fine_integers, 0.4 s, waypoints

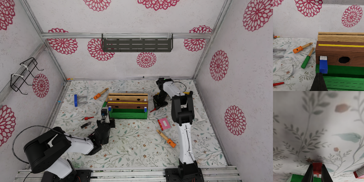R 436 -203 17, -12 21 -97, -88 -48 0, 15. L 327 127 135, 99 0 -16, 0 -100 -2, 0. Camera -117 -51 881, 64 0 -77, -1 -100 -1
43598,-20318,1662,-25782,15339,3204,1509,32737,12660,13507,-23794,167,-20309,0

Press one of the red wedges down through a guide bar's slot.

43596,-20337,1981,-25781,15338,3201,0,32601,12518,13847,-23772,89,-20500,0
